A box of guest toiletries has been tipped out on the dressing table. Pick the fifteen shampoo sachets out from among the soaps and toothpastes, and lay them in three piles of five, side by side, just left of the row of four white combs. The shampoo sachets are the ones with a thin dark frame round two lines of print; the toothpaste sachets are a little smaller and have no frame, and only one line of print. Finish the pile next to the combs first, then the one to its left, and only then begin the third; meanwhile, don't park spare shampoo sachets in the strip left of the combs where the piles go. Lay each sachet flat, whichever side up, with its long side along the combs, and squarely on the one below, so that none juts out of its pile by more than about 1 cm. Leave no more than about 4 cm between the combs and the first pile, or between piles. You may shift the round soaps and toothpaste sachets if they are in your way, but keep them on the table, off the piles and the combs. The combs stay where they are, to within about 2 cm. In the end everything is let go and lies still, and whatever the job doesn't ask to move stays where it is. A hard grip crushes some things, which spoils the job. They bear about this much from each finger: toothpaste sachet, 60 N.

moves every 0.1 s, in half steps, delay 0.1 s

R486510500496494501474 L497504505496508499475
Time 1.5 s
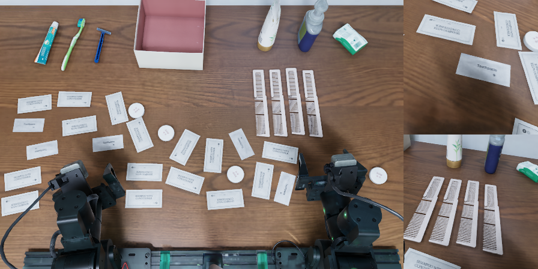C571 R572682302496528596599490507094 L437696295482554582593483531093

R469518499490488500474 L494508511492516499475
R449532499482478499488 L495514521488534500488
R439540498475476498500 L507516527486550500500
R435540499475476496500 L514512532484562501500
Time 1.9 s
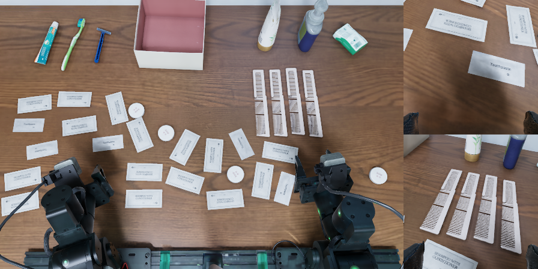C571 R564687301484537591597490521068 L432701296485563577594485531069

R435532501479476497500 L519500537488568502500
R438524505481480497500 L512482545495568505500
R434522503479480497500 L504480548499566508500
R430516504479478495500 L496478549502564512500
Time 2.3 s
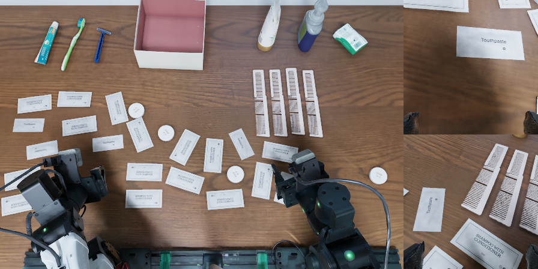C571 R553694300471550582592491538068 L433706299506573568598483509069

R428504508481478497500 L490480550502562512500
R423490513485478496500 L486480551502560514500
R419490512485476496500 L486482549500558514500
R415486514487476494500 L484482549501556516500
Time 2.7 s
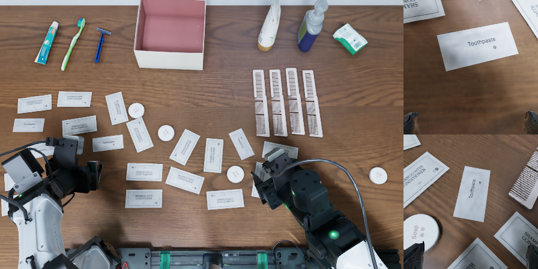C571 R539701299461565566583493556068 L432708305525580555597484480069

R413484515487476496500 L482482550501556516500
R407478516487474496500 L480482550501556516500
R405474514487472494500 L482484552499556516500
R400472511487470494500 L480486552499556520500
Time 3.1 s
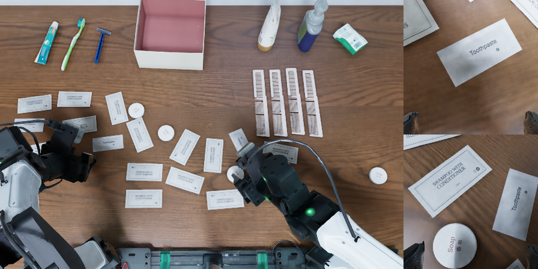C571 R528703299459575553575494566068 L429707309533584543591485461069

R398472509486468492500 L478488550499556520500
R398476507488466492500 L478490548499554520500
R396476508488464490500 L476492549500554522500
R395478506490464490500 L478494546500554522500
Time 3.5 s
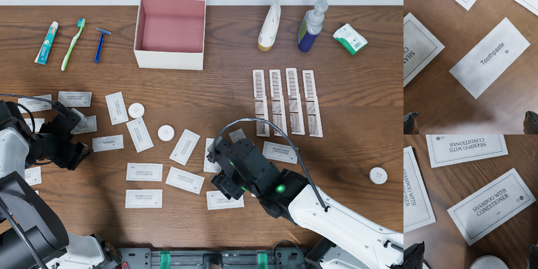C571 R513703299459584535561496579068 L426707317537589528577488437069

R393478506490464490500 L478496546500554522500
R393480506490464490500 L477498544500554522500
R393480506490464488500 L477500544500554522500
R393482504492464487500 L479502544502554522500
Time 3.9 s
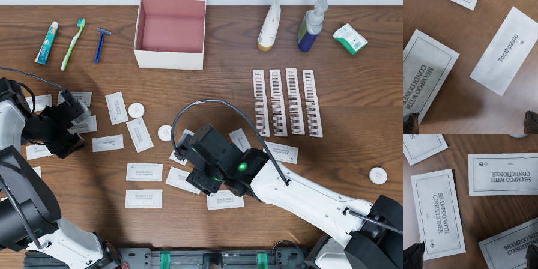C571 R498702300465591520546498589068 L423707322533593515559492420069

R393484504494462489500 L479504544502552522500
R393490504494462489500 L479506542502552522500
R395496504494462487500 L478510540502552522500
R423496503497474494500 L485506529501538516500
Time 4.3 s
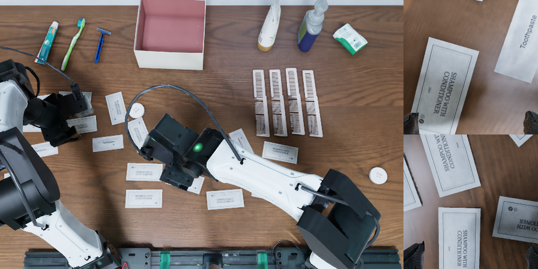C571 R483702300473596508529500596068 L420708328526596506538496408069

R429502502499476494500 L490506522502532514500
R437504501499476492500 L491506520502528512500
R432510504499476492500 L494506521502526510500
R452510502499482496500 L495504519501520506500
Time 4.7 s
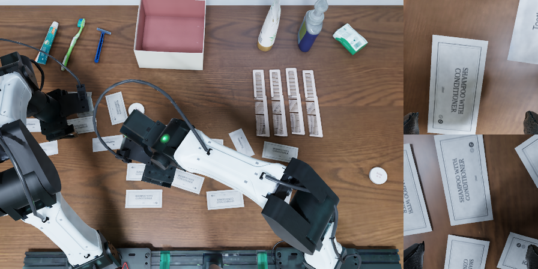C571 R476703300478598504519501598068 L418710330521598503527497404069

R460510505500484498500 L497504517503516504500
R466510504500486498500 L498502514503514504500
R464514502502486498500 L500502514503512504500
R469516499499488496500 L501502516502510502500
